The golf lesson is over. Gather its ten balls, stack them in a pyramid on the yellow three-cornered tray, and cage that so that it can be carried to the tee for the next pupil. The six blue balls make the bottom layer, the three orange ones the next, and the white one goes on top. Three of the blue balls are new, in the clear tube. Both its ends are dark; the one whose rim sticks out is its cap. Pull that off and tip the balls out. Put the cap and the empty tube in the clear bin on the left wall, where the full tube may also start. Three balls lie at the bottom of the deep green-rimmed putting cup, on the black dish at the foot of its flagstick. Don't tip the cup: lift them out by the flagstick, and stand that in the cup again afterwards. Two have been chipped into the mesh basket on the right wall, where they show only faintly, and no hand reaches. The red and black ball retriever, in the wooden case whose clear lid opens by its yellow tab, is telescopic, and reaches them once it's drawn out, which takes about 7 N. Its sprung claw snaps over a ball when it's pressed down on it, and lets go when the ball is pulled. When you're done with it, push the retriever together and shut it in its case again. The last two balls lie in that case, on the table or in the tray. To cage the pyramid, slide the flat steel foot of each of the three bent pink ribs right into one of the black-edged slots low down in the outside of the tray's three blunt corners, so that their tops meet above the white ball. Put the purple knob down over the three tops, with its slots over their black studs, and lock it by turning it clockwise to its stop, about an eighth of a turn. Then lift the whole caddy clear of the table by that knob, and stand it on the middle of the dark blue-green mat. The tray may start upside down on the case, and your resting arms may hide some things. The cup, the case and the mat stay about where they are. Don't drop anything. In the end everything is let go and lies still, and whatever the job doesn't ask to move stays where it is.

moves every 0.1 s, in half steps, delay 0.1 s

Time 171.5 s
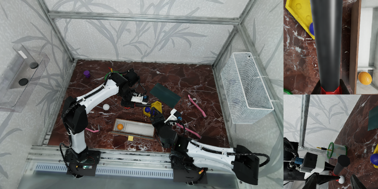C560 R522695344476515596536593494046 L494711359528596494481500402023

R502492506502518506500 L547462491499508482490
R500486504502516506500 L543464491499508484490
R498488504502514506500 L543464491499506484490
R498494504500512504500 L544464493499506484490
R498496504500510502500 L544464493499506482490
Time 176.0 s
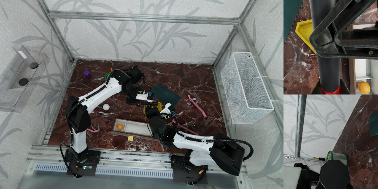C560 R518695356485516598533594490019 L503705357537593491476500403023

R502500498500500500481
R520494503502512502490 L474512502499498512490
R539486507506522502490 L448524504498494524490
R555480506506526504490 L436530505498492530490
R569474505508530503490 L428534505496492532490
R576472503508528503490 L426534505496492532490
R582468500508528503490 L424534505496492532490
R584468500508528503490 L422536506496492532490
R582468500508528505490 L420536506496492532490
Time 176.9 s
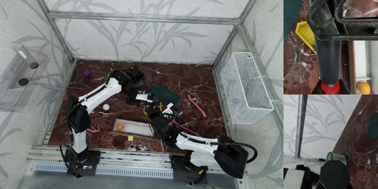C560 R522693355486515598534593490019 L503705357537592491476501403023

R580470502508528505490 L418536508496492534490
R580470502508528505490 L418536508496492534490
R580468502508528505490 L416536508494492534490
R580468500506528506490 L416538506494492534490
R580468500507528508490 L414538506494492534490
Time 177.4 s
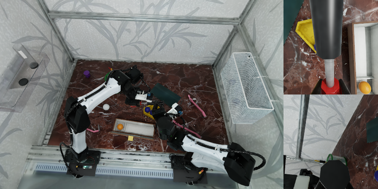C560 R528691354486515598534593491019 L502705358538592492476501403023

R578468500509528507490 L414538506494492534490
R578470500509528507490 L414538506496492534490
R578468500509528507490 L416538506496492532490
R578466500509530507490 L412538506494492534490
R580464502511532507490 L412538508495492536490
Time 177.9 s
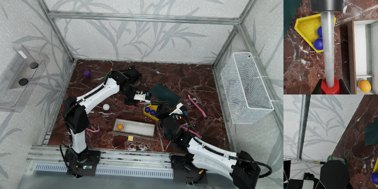C560 R533689352485515598534593490019 L500706358537592492477501403023

R574468503509532507490 L414538508495492536490
R568472503509530507490 L416538504495492536490
R550482504507524508490 L432532503496494530490
R536486503507520508490 L446524504498496524490
R528490504504518506490 L454518505497496520490
